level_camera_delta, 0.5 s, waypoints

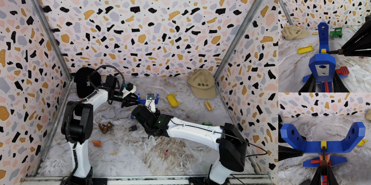R 66 680 471, 1 48 87, 100 1 -1, 9. L 11 688 531, 97 26 -3, -4 1 -100, 28. Camera 867, 2 76 65, 100 -3 0

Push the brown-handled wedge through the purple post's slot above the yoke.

R500501501501501499491 L500500500500500500487
